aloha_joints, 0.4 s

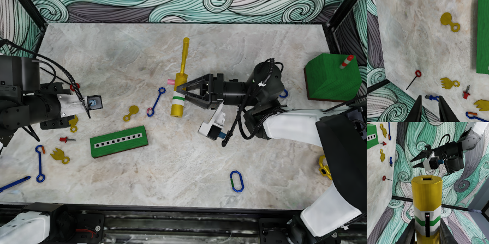R joints 24 103 44 66 -65 -100, 301 -2 220, 0 100 5, -28 -5 96, 28. L joints -4 64 53 -44 0 81, 293 286 173, 57 -5 -82, -82 -10 -56, 22. Camera -2 -18 698, 42 3 -91, 2 -100 -2
[-0.073, 1.115, 0.918, -0.771, -0.002, 1.407, 0.24, 0.425, 1.798, 0.763, 1.160, -1.140, -1.748, 0.31]

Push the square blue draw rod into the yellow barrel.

[0.110, 1.096, 0.876, -0.869, 0.005, 1.499, 0.24, 0.425, 1.798, 0.763, 1.160, -1.140, -1.748, 0.00]
